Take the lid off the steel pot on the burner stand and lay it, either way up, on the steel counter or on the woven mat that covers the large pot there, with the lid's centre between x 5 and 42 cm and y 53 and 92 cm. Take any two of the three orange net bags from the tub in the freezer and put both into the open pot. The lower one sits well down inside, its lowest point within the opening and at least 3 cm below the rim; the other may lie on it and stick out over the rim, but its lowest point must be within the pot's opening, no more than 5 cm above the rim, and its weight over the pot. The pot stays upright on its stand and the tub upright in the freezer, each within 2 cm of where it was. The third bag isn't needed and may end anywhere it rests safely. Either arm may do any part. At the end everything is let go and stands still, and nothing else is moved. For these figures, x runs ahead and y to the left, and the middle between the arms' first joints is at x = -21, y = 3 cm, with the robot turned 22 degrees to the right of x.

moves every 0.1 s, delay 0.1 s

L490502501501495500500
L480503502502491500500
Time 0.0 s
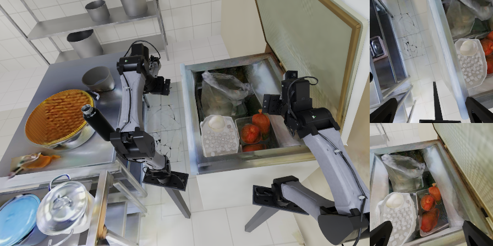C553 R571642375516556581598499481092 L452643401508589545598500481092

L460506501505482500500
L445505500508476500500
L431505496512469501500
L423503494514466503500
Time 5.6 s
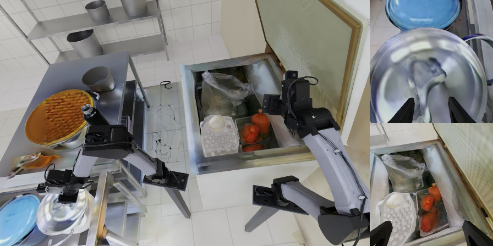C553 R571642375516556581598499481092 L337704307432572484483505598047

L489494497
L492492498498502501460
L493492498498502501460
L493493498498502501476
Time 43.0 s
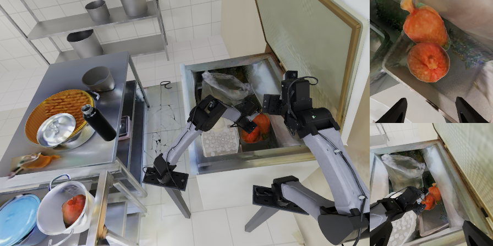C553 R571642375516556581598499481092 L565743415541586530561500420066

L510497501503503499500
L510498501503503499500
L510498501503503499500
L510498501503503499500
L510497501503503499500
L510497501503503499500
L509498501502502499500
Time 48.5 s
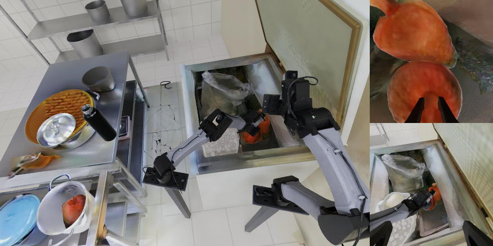C553 R571642375516556581598499481092 L578767423546582534559501419020

L491503497497500502482
L491503497497499502483
L491503497497499502483
L500486504500500498490
L510469511504500494490
L515453513505500492490
L519438515506500490490
L521421515507499489490
L523404516507499489490
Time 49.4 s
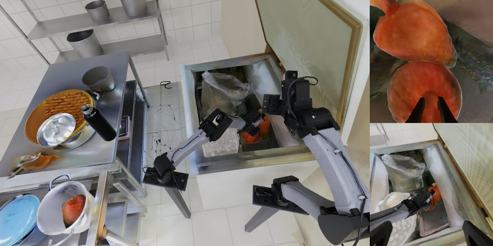C553 R571642375516556581598499481092 L578767423545582534559501419019

L524382518508499488490
L528360521510499485490
L533340524512499482490
L533328526513499481490
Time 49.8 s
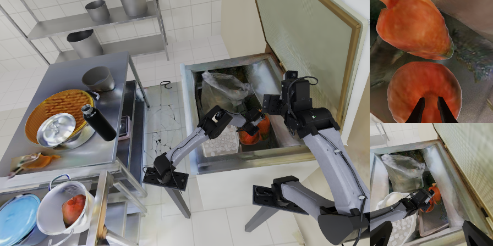C553 R571642375516556581598499481092 L575758420541586530558501419019

L530324525514499479490
L524326520514499480490
L514328513513499481490
L505330507512499482490
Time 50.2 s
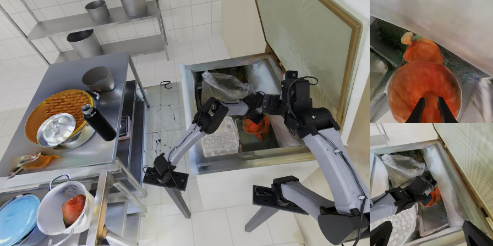C553 R571642375516556581598499481092 L578731422545583533558501419019

L493333502511499483490
L484334498511499484490
L470341494510498486490
L459348491509497487490
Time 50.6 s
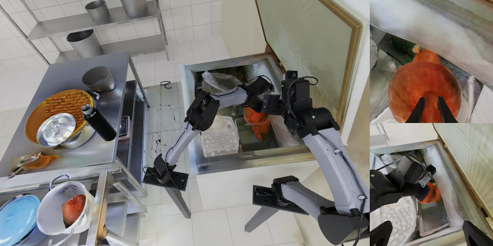C553 R571642375516556581598499481092 L574700419546582534558501419019

L444361487507496490490
L433374486506494492490
L422388487505492494490
L416399487504491495490
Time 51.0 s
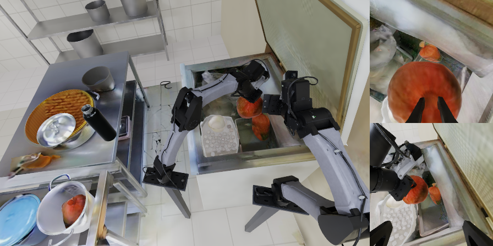C553 R571642375516556581598499481092 L557676413543584533561500421019

L410411489505489495490
L407420490505487495490
L404431490506485495490
L403439490506484495490
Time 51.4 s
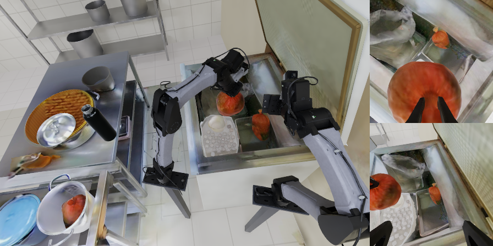C553 R571642375516556581598499481092 L529662410534588534571500429019

L403449486507483494490
L404456483507482495490
L406462477507480496490
L408465473507479496490
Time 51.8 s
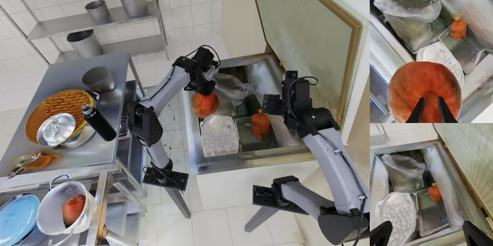C553 R571642375516556581598499481092 L499657406524589538584500445019

L408474474505476497490
L406483475503472499490
L407497480499468500490
L409507482496467501490
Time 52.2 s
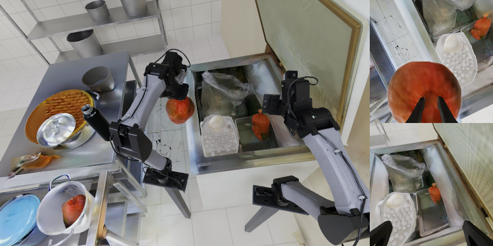C553 R571642375516556581598499481092 L468656400511591539596500473019

L415514484494466501490
L420517484494467501490
L434514483495472500490
L444514483495476500490
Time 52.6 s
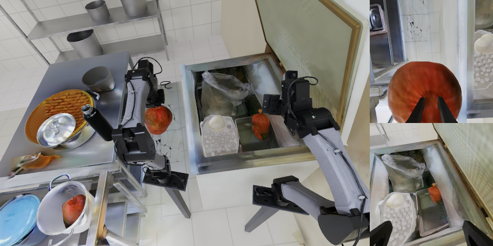C553 R571642375516556581598499481092 L441664397496595529599500512019

L460510485497482500490
L472507486498487500490
L484500490501492500490
L492495493502496501490
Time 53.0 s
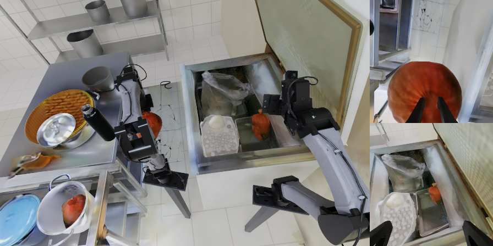C553 R571642375516556581598499481092 L430669394493597522596500528019

L496494495503498501490
L497494495503498501490
L498493495503498501490
L498493495503499501490
L497493495503498501490
L497493495503498501490
L498493495503499501490
L498493495503499501490
L497493495503498501490
L497493495503498501490
L498493495503498501490
L488490496505495502490
L479486496506491503490
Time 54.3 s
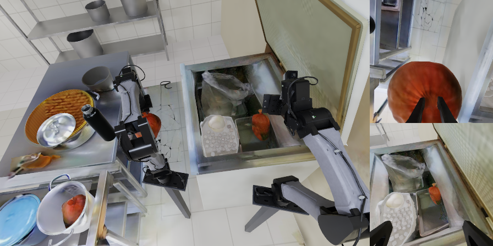C553 R571642375516556581598499481092 L430669393493597522596500529018

L459482490508483504490
L443478485510476505490
L429472477511470507490
L422467472513468510490
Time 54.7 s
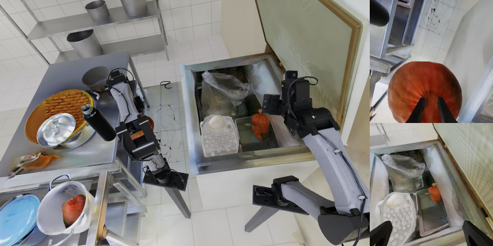C553 R571642375516556581598499481092 L417669390489597522588500547018

L421464467513468512490
L420463464513468514490
L422463459511470515490
L423462456510471516490
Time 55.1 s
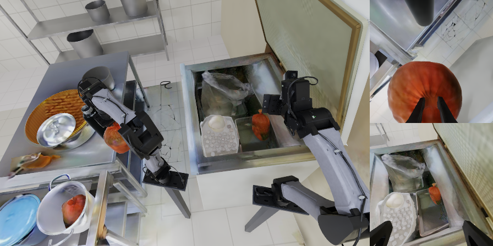C553 R571642375516556581598499481092 L393665377476595521565500576018

L425461452509472518490
L426459449509473520490
L427458444508474522490
L428456441506475523490
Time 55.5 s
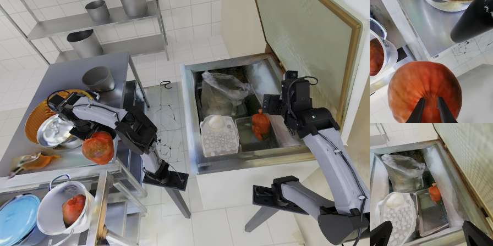C553 R571642375516556581598499481092 L368662358464592513533500594018

L429454438505476524490
L430451436503478525490
L432450432502479526490
L433450429500480527490
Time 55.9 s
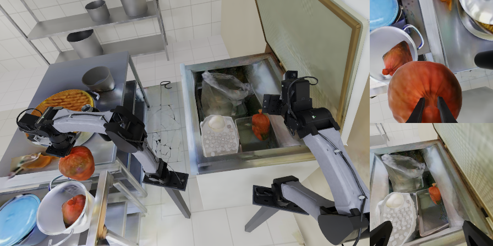C553 R571642375516556581598499481092 L350660337455589504507500600018

L433452429499481527490
L431453429498483526490
L428457433497485526490
L425458435495487527490
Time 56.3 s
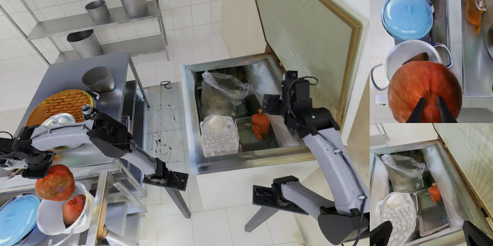C553 R571642375516556581598499481092 L333662315451587494488500599018

L436471448495490526490
L447482460495493524490
L464487474495496522490
L474492482495497521490
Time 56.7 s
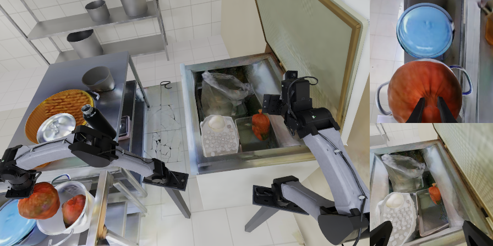C553 R571642375516556581598499481092 L319672303447584490481500598018

L483501487496498516490
L487504489497498512490
L487499489497498511490
L494508491499497506490
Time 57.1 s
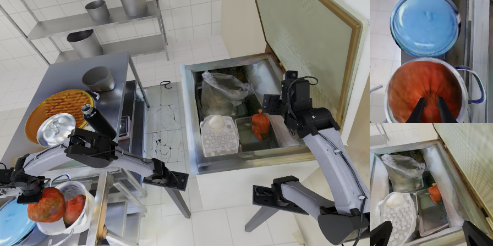C553 R571642375516556581598499481092 L319684303447584490481500598018

L497504492499497504490
L500500492499497503490
L502498493500497502490
L502498493500497502490
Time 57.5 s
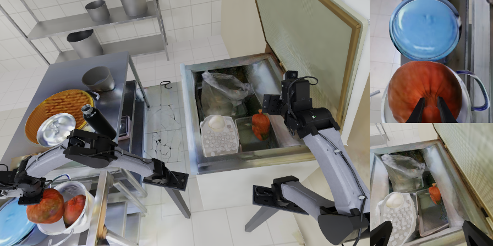C553 R571642375516556581598499481092 L317685303445583489481500598018

L502497493500497502490
L502497493500497502490
L502497493499498502490
L502497493499497502490
L502497493500497502490
L502497493500497502490
L502497493500497502490
L502497493500497502490
L502497493500497502490
L503496493499498502535
L503495493499498502535
L509487495499498503536
